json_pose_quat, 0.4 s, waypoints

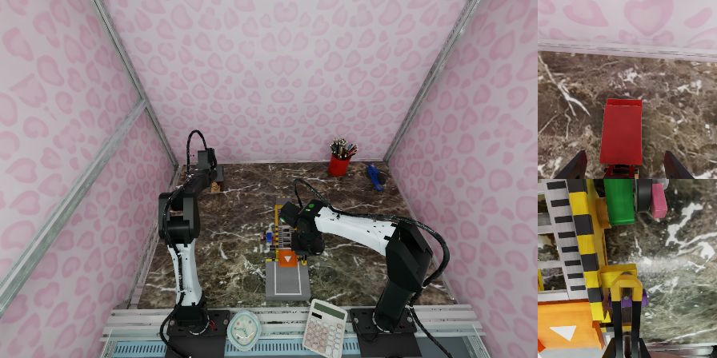R 192 -58 92, -10 0 -100, -10 -100 1, 17. L 589 324 97, 70 6 -71, 8 -100 -1, 61. Camera -122 59 876, 65 1 -76, -1 -100 -2
{"right": {"position": [0.192, -0.058, 0.092], "rotation": [0.001, 0.998, -0.049, -0.048], "gripper": 0.017}, "left": {"position": [0.589, 0.324, 0.097], "rotation": [0.019, -0.923, -0.037, -0.383], "gripper": 0.061}}

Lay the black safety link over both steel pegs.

{"right": {"position": [0.193, -0.061, 0.090], "rotation": [0.001, 0.998, -0.050, -0.046], "gripper": 0.003}, "left": {"gripper": 0.062}}
